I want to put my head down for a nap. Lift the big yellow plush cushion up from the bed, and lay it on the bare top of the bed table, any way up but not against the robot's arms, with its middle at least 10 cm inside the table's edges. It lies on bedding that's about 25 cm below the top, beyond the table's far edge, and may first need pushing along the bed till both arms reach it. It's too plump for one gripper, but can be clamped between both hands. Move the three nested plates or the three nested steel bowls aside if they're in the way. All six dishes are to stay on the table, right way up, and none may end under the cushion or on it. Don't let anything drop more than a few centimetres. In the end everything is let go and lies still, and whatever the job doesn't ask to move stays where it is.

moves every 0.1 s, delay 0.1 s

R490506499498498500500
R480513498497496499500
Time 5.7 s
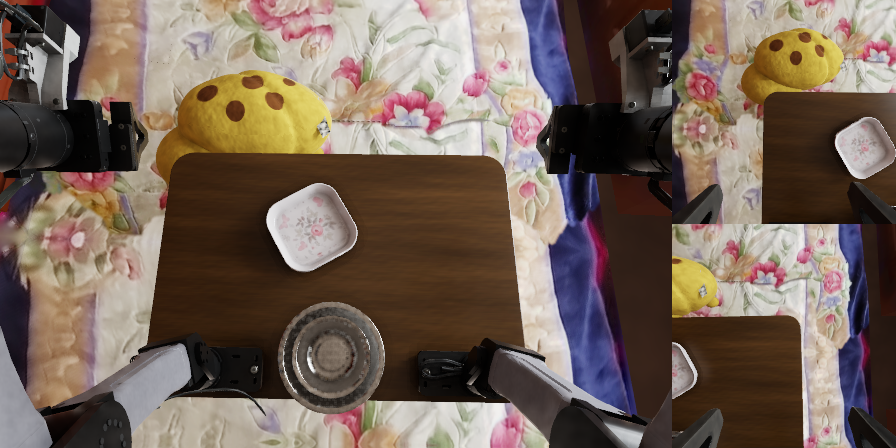C574 R569607306502589546600499497092 L431605307500588547600500500092

R470520496495495499500
R465521495495495498500
R466517495497496498500
R479508496
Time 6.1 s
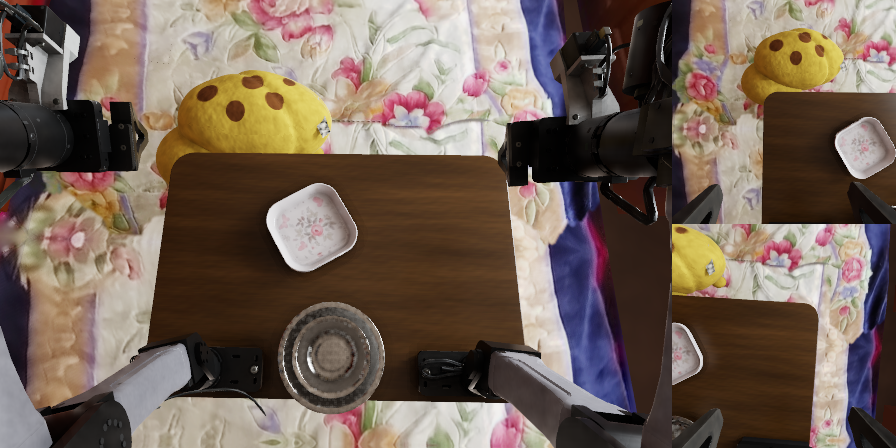C574 R557616305498593537600499509092 L431605307500588547600500500092

R480509497500500498500
R476512497499500497500
R467517495498497497500
R476512496
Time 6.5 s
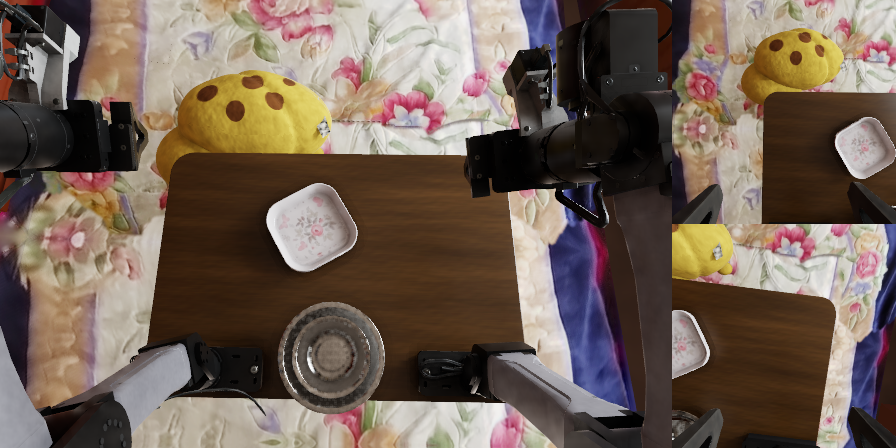C574 R549621304498594533599498513092 L431605307500588547600500500092

R478513497499500498500
R475515498498499498500
R467520497496497498500
R476517499496499499500
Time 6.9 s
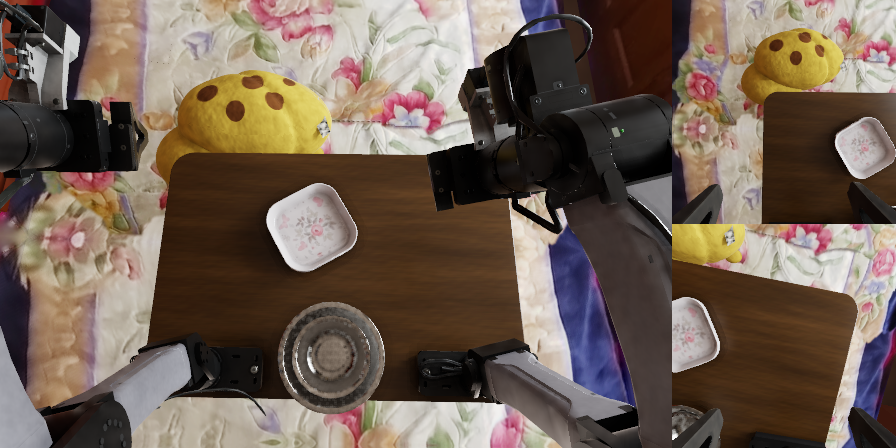C574 R540626302497595530598497519092 L431605307500588547600500500092

R476520500496499498500
R474521499495499498500
R466525497494496497500
R475520498495498498500
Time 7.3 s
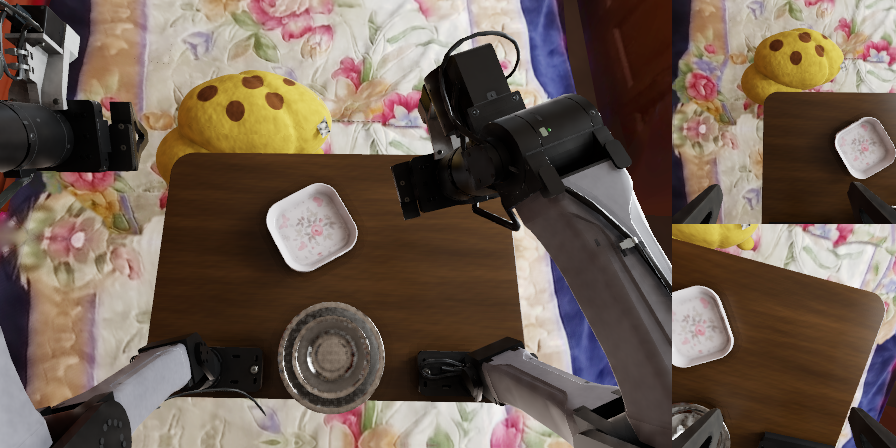C574 R530632301497597525597497525092 L431605307500588547600500500092

R476521498496499497500
R473521497496498497500
R466525496494496497500
R475521497495498497500
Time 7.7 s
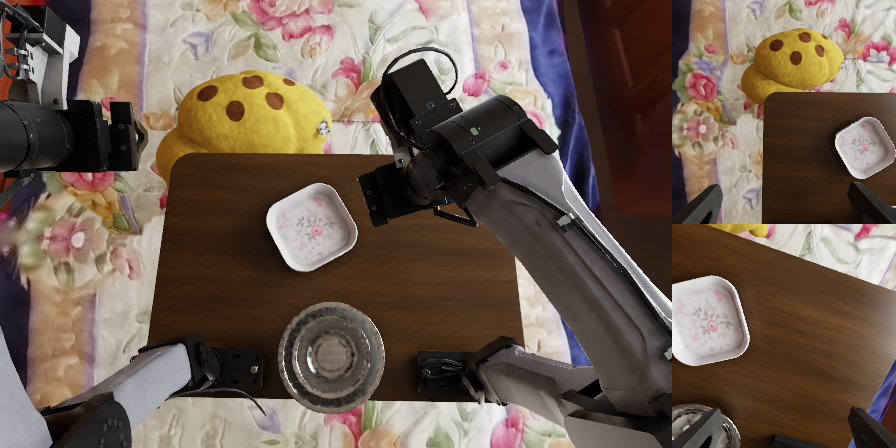C574 R520638300497598520595497531092 L431605307500588547600500500092

R475521497495498498500
R472520496495498498500
R465524495494496498500
R472519496495497498500
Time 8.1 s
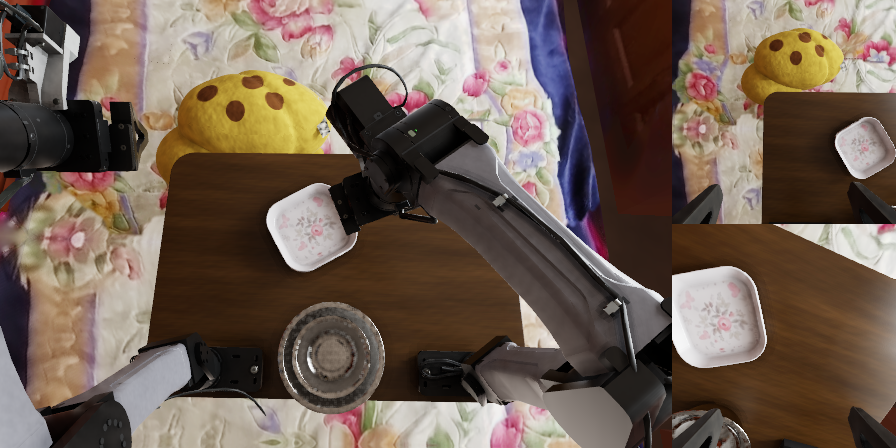C574 R512646299499599514593496536092 L431605307500588547600500500092

R470516498495497500500
R467513499496497501500
R463515498495496501500
R467514496495496500500
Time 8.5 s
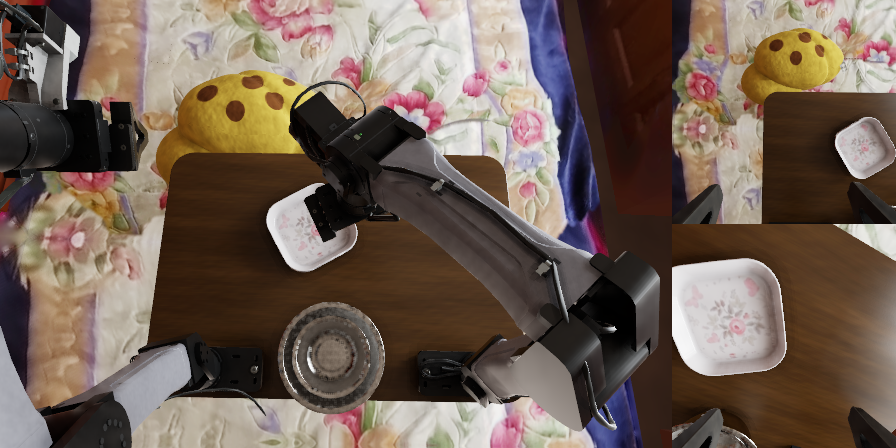C574 R503653298502600509591495542092 L431605307500588547600500500092

R472511495495497501500
R477508496496498501500
R479506496496499501500
R482506496496499501500
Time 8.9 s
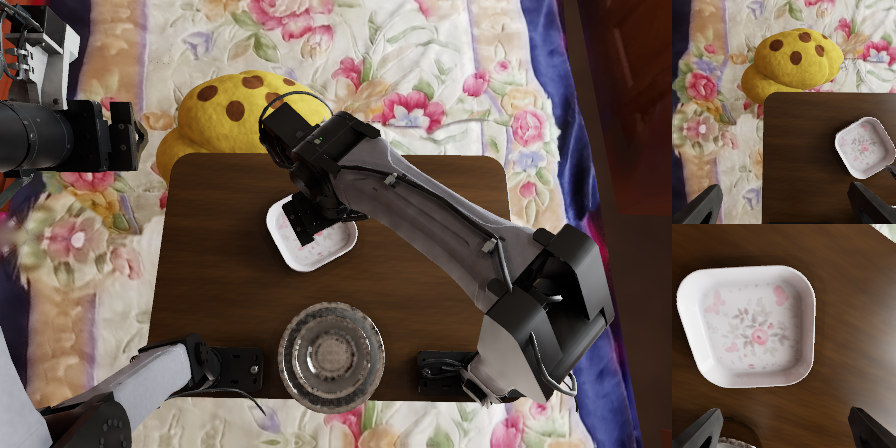C574 R495657298502600506589496546092 L431605307500588547600500500092

R484505496496499500500
R486504495496499500500
R486504495496499500500
R488504494496499500500
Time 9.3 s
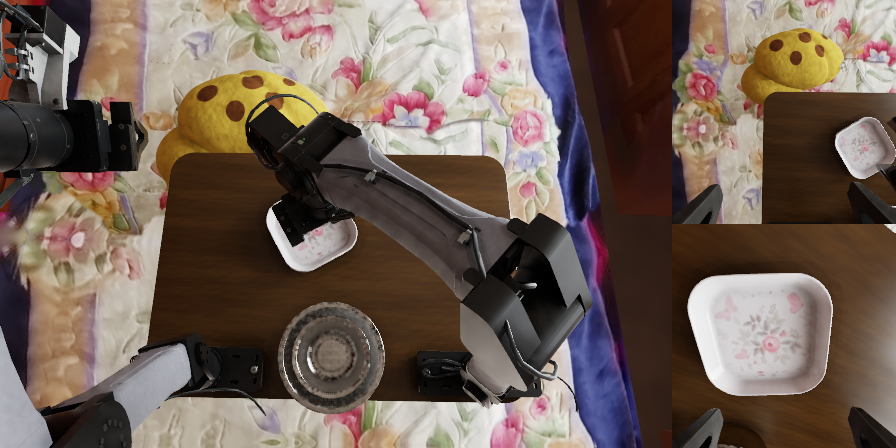C574 R492659298502600504588496548092 L431605307500588547600500500092

R488504494496499500500
R490503494496500500500
R492501495496500500500
R494500495497501500500
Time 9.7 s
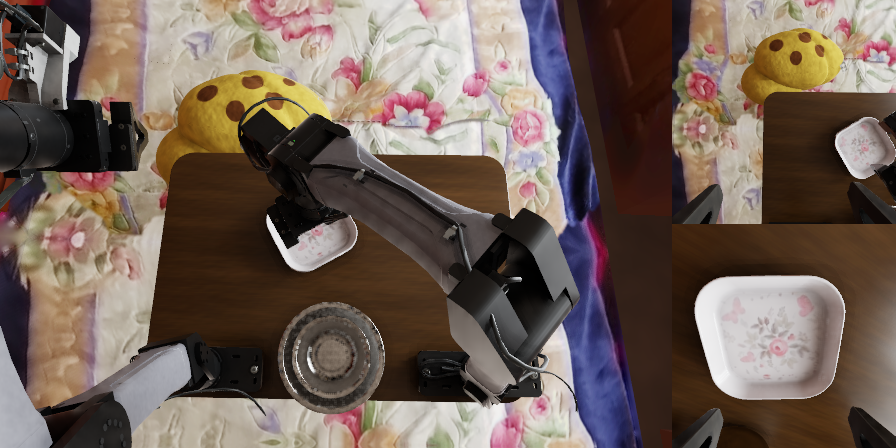C574 R490661298502600503587497549092 L431605307500588547600500500092

R495499495497501500500
R496500495497501500500
R496500495497500500500
R497500495497500499500
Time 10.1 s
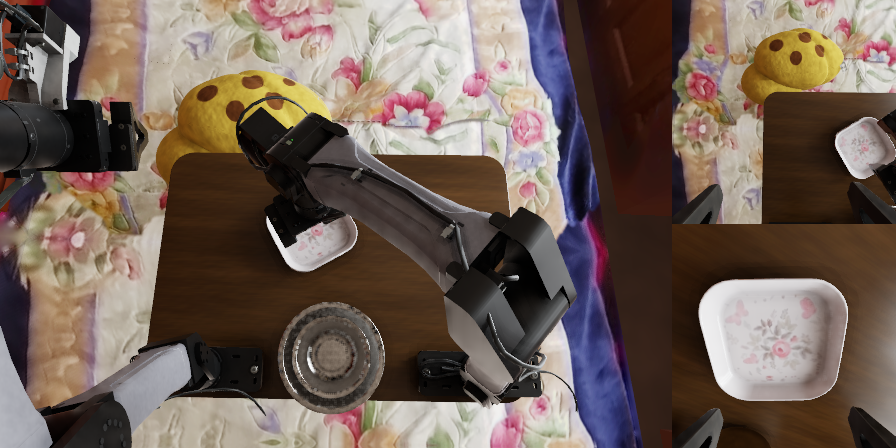C574 R489661298501600503587498549092 L431605307500588547600500500092

R500500495
R502500495
R505500495
R504500496
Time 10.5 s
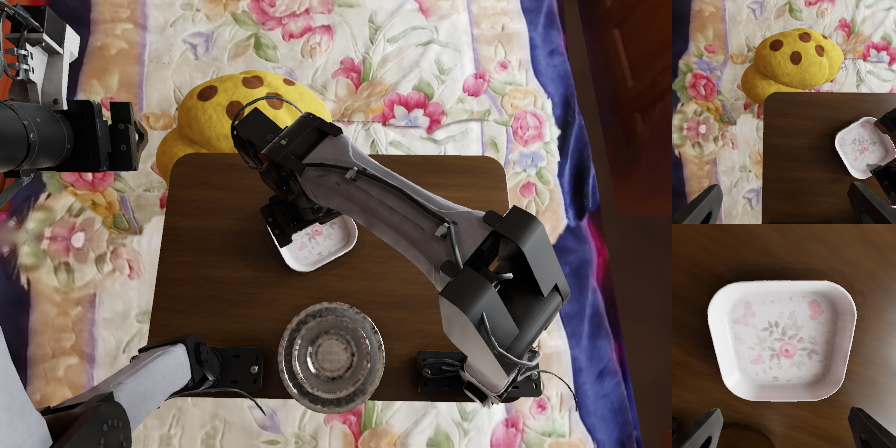C574 R487661297501600502587499549092 L431605307500588547600500500092

R503500498
hold
hold
hold
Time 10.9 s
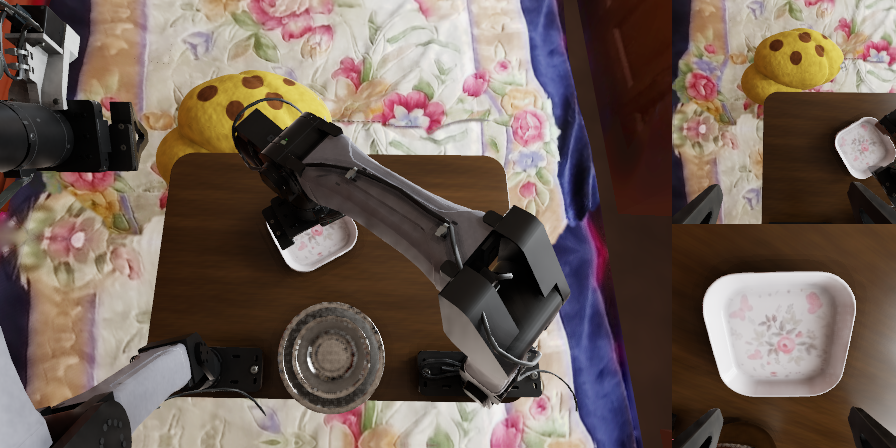C574 R488661297502600500587498548092 L431605307500588547600500500092

hold
R499511500
R497522500
R496536500
R495548500
R494538502
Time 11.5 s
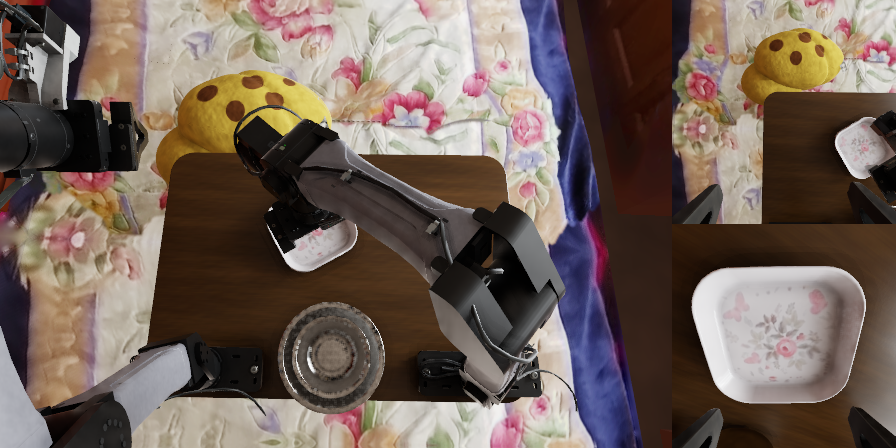C574 R489666295504600498587497549092 L431605307500588547600500500092

R494532505503501504500
R494528506504501505500
R502523501504501504500
R509517497503500503500
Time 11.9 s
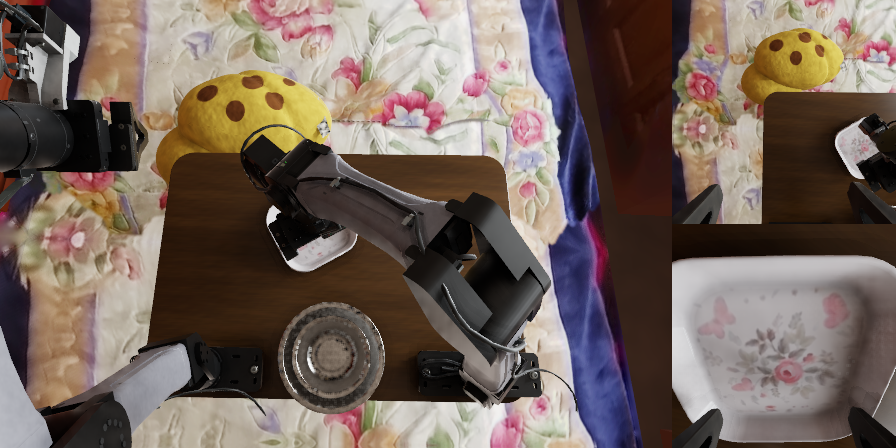C574 R489677294504600498587497549092 L431605307500588547600500500092

R518509493503500503500
R523501492504500505500
R531496487504500505500
R538496485503500503500
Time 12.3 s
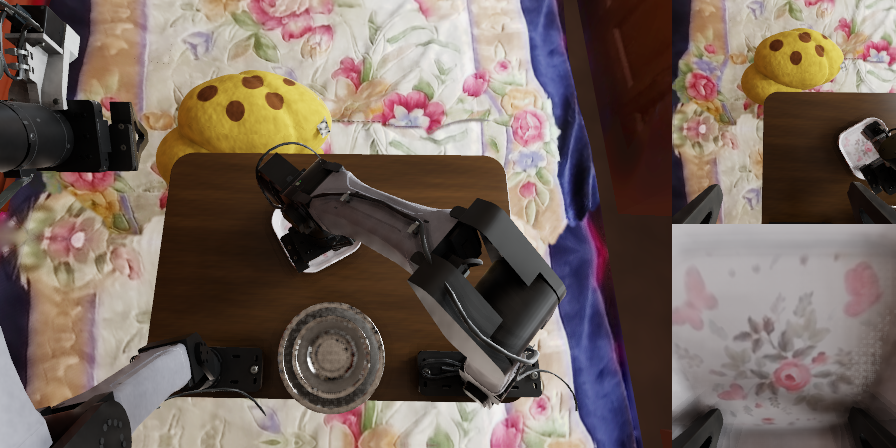C574 R494680290504600498587497549092 L431605307500588547600500500092

R535496489504500503500
R534496489504499504500
R536497488504499504500
R535498488504499503500
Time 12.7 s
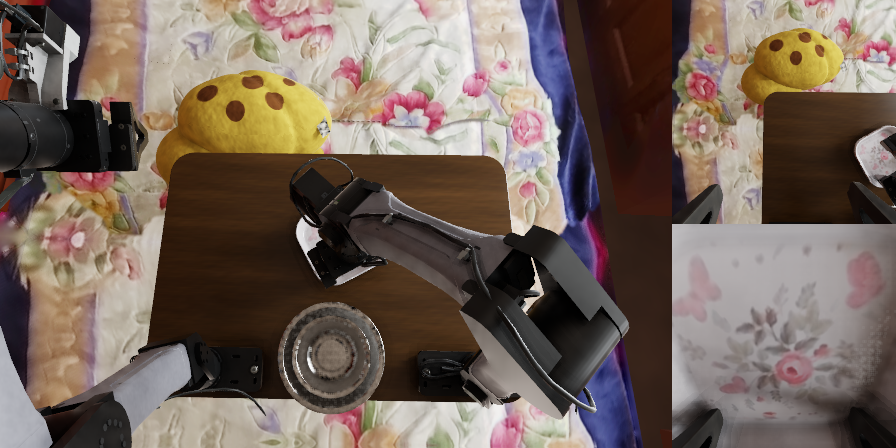C574 R505680283504600498588498548092 L431605307500588547600500500092

R536498486503498502500
R536499485503498502500
R536500486503498502500
R538501484503498502500
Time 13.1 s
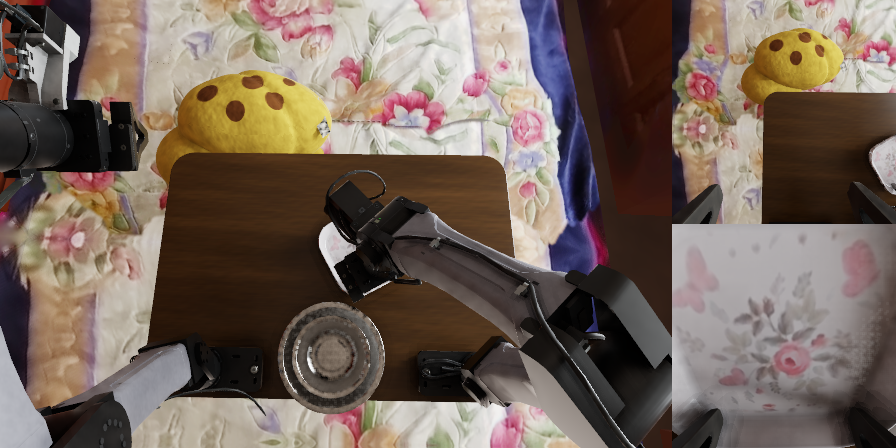C574 R516679278503600499588498547092 L431605307500588547600500500092

R539501482502498502500
R537501482502497501500
R537501481501497500500
R536502480500497499500
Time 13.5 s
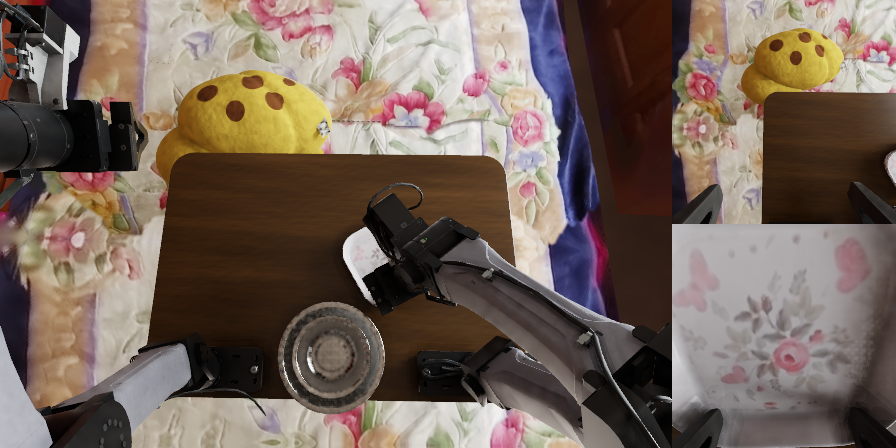C574 R527678273500600501589499546092 L431605307500588547600500500092

R536503478499497499500
R533504478498497498500
R523504483498496498500
R519504484498496498500
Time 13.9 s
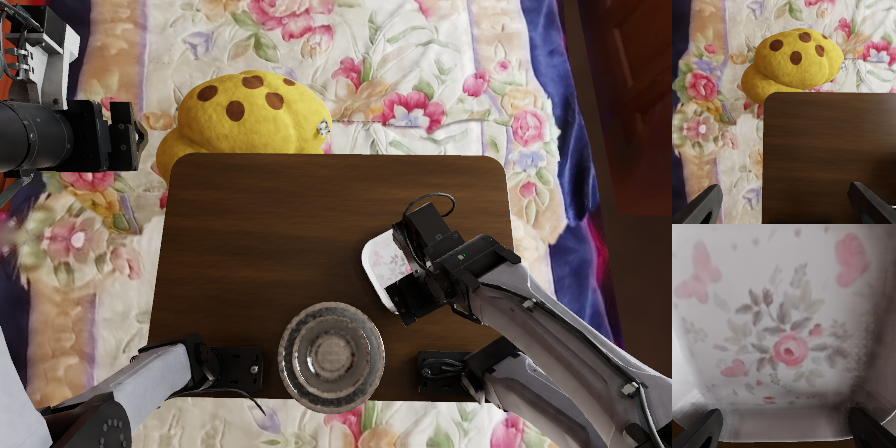C574 R535678269500600503589499546092 L431605307500588547600500500092

R518505485498497498500
R520505484498498498500
R519505484498498498500
R518505484498498498500
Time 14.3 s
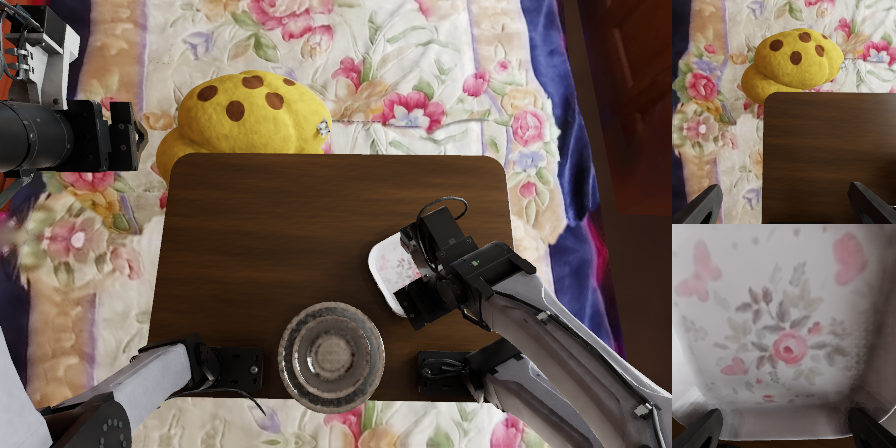C574 R538678268500600503588499547092 L431605307500588547600500500092

R517505485498497498500
R516505485498498498500
R515505485498498498500
R512505487498498498500
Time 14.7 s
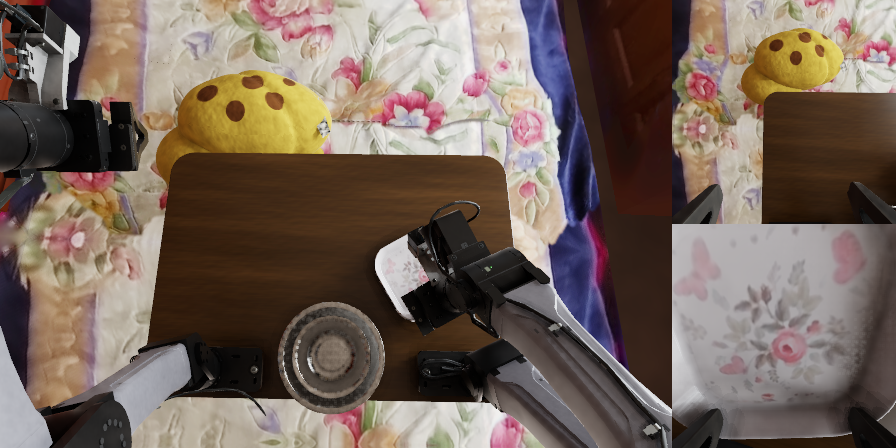C574 R541678266500600503588499547092 L431605307500588547600500500092

R510506488497498498500
R509506489497498498500
R509506490498498499500
R508506490
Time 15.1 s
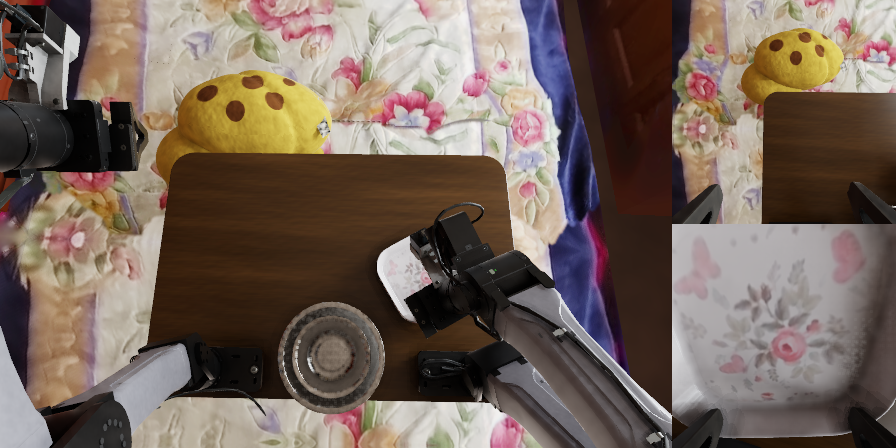C574 R542677266500600503588499548092 L431605307500588547600500500092

R507506490
R505505491
R504503494
R503502496
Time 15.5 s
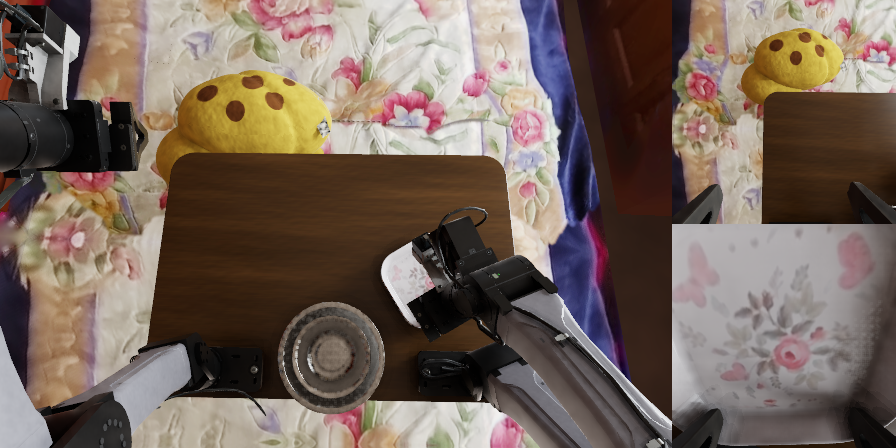C574 R543679264500600502587499549092 L431605307500588547600500500092

R502501498
R501501498
R501501498
R501501498
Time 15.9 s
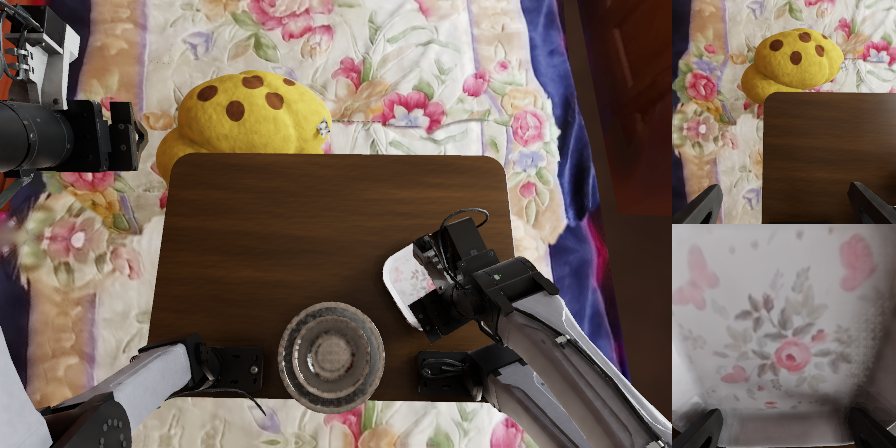C574 R544679264500600502587499549092 L431605307500588547600500500092

R501501498
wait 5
R500489499
R500477500
R499462501499501499500
R495450510
R493447516505502502500
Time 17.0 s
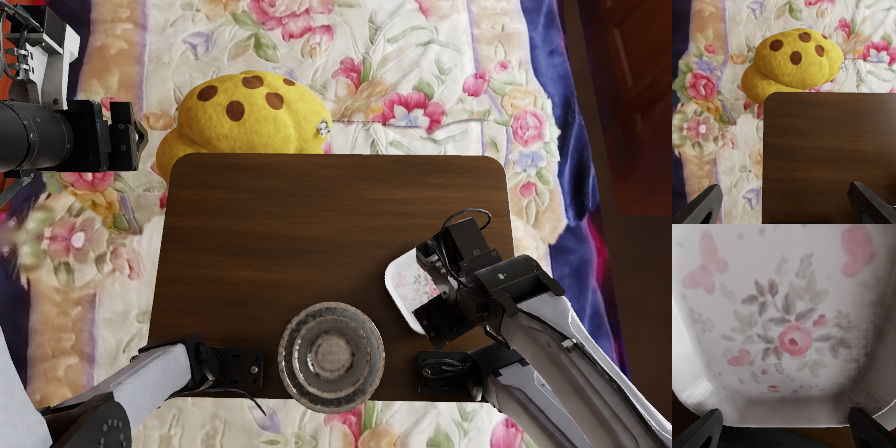C574 R545674260502600496587500549092 L431605307500588547600500500092

R493453523504506503500
R494460528503509504500
R494472540502515505500
R493483550501519507500
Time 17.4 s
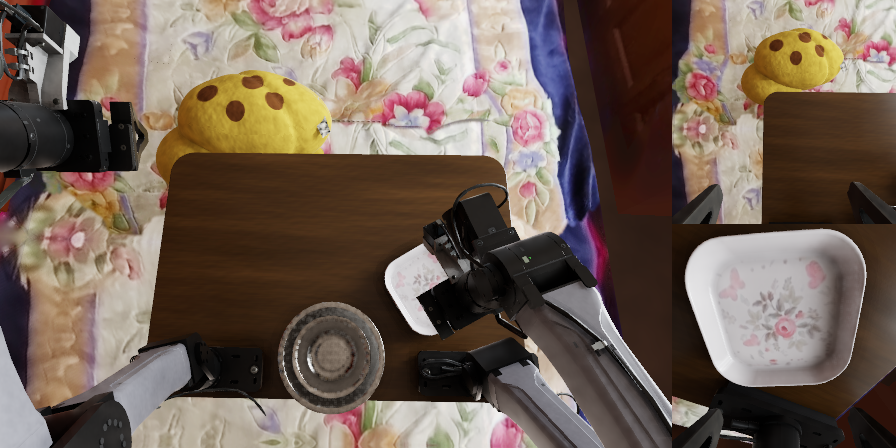C574 R545662265502600497590500545092 L431605307500588547600500500092

R492490545502516507500
R490492551505516509500 L496506505500499498500
R489491560508518510500 L491512511500497497500
R489492561509517509500 L490514513500497496500
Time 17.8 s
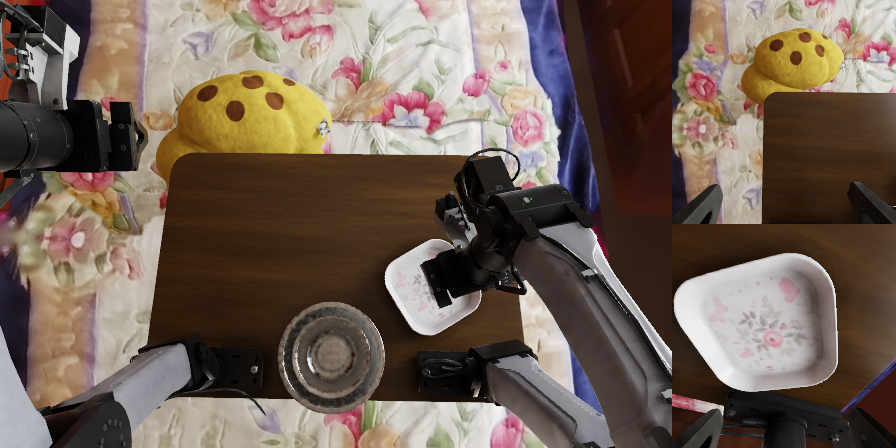C574 R546661272499599485596506528092 L430606307500588547600500501092

R489494563510517508500 L487520521501496494500
R489494562510517508500 L485524527502495492500
R490493565510519508500 L483527530503494491500
R491494566509519508500 L482528533504494490500
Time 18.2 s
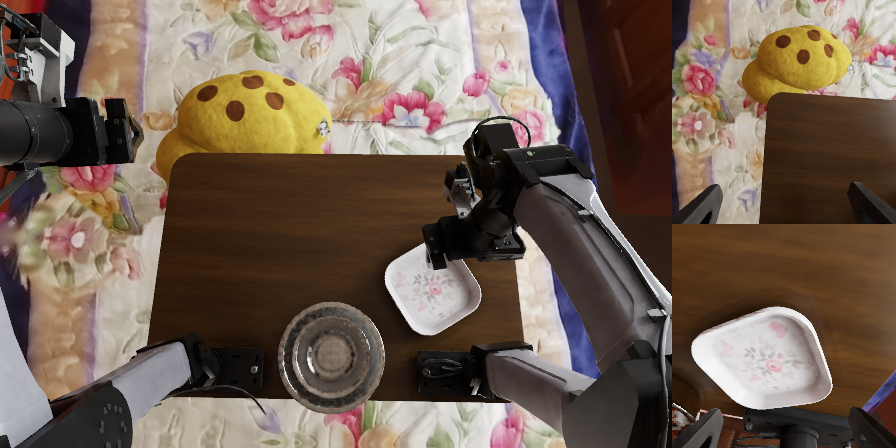C574 R546662283492598483599510512092 L425613312501589545600496507092

R491495565509519508500 L482527534505494490500
R491495565508520508500 L481526535505494490500
R492495554509515506500 L488517527505496492500
R492495554509515506500 L488518527505495492500
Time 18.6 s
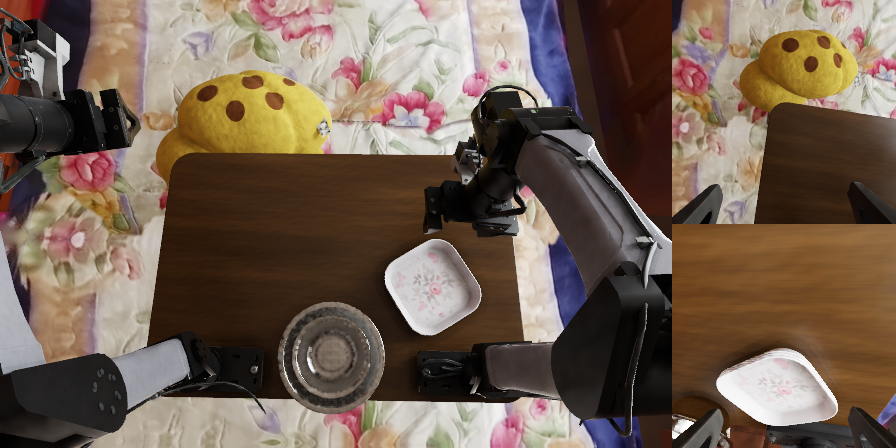C574 R545663295486597483599513494092 L419623320504589545598488514092

R493495555508516506500 L487520528504495491500
R494495562507519507500 L482526531504493489500
R494496551507515506500 L486522524503495491500
R494496549507515506500 L487522524503495491500
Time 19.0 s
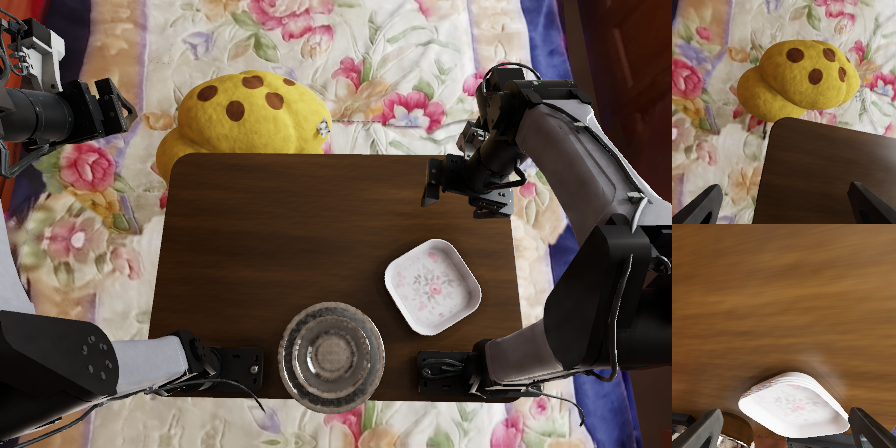C574 R545663305481597484597516480092 L414630327508588547596481519092

R493495551506516506500 L486520526504495491500
R494496559506518507500 L482526530504493490500
R495496548506515506500 L486520524503495491500
R495496545504515506500 L486519524504495491500
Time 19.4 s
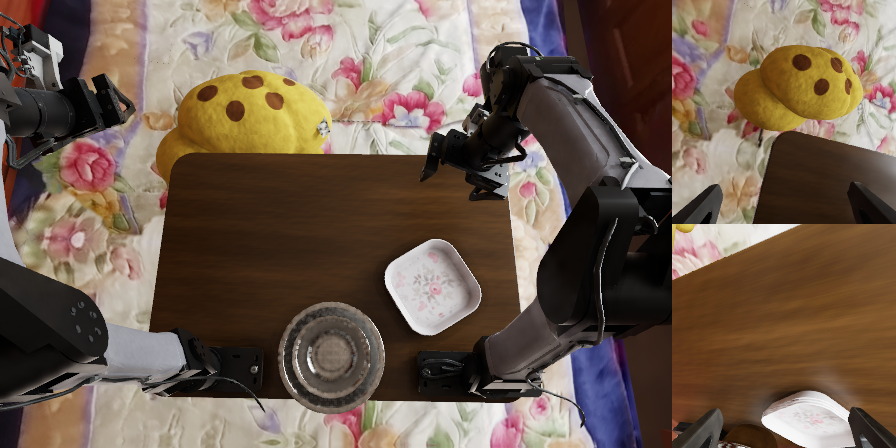C574 R545664315476596487593519467092 L409638333511587547593475525092

R495495548504516506500 L485519526504494491500
R495496556504518507500 L481524531504493490500
R495497543503515506500 L485517526504495492500
R495498540502515506500 L484513528505494492500
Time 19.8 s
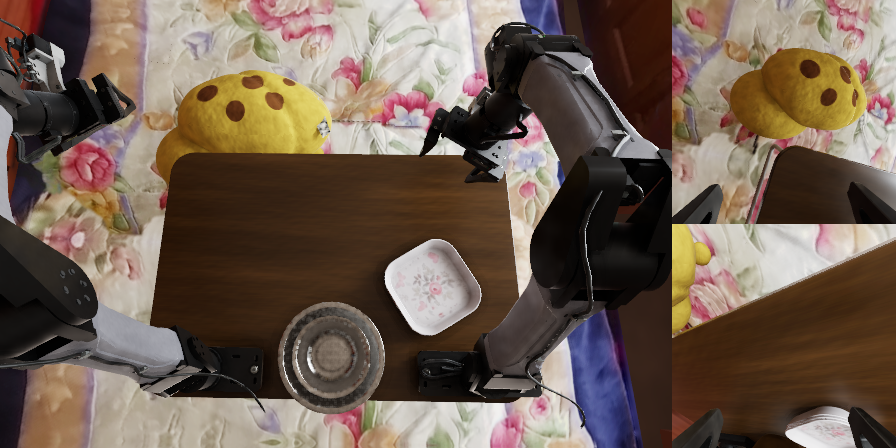C574 R546665326471595490586521453092 L404650340515587546589468532092

R495497542501516506500 L482509531507494492500
R495498550501518507500 L478514536507493491500
R496498541502515506500 L483512528505495493500
R496500538501515506500 L484516526505495492500
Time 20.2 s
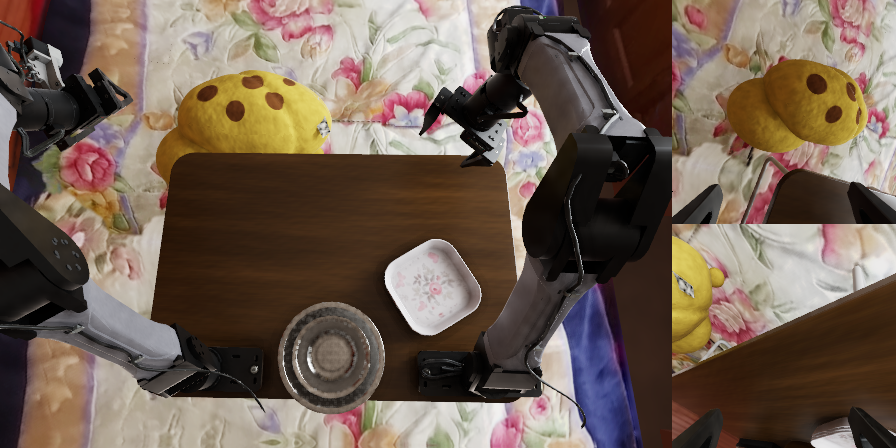C574 R546665334467594492579523443092 L399655346517586549585462537092

R495502539501516507500 L484515528505494492500
R495504548501518507500 L479520533506493491500
R496504538502515506500 L483515526505495493500
R496507537501515506500 L485518524504495492500
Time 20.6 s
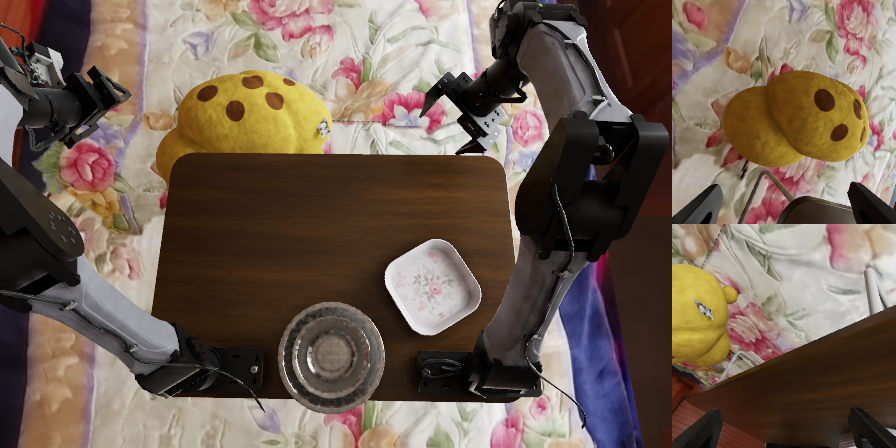C574 R546667343463593494570523432092 L394663352519584551580457541092

R496509539501517507500 L485519525505495492500
R496513548502519507500 L482524531505494492500
R496511539502515506500 L486520522504495493500
R496515539503515506500 L487522521504495493500
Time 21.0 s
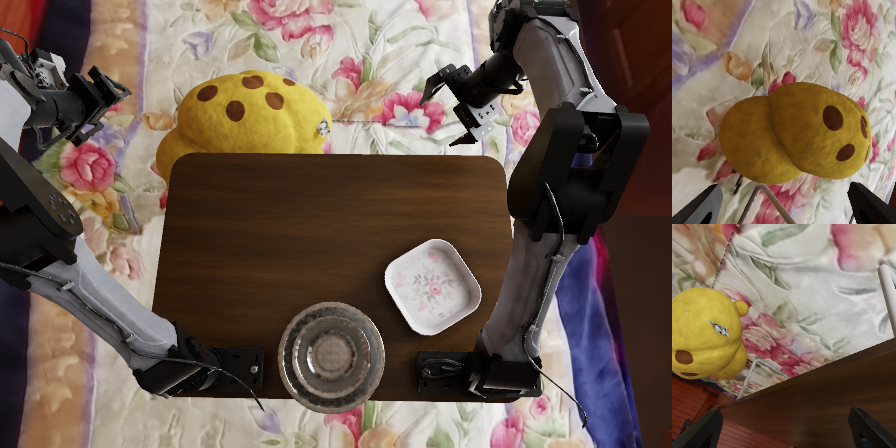C574 R546672349460591495558522422092 L390671358521583552575452545092

R496517542504516506500 L486522522505495493500
R496523549504518507500 L483527528505495492500
R497518544506514506500 L487522521504496493500
R497523543506515506500 L489525518503496493500
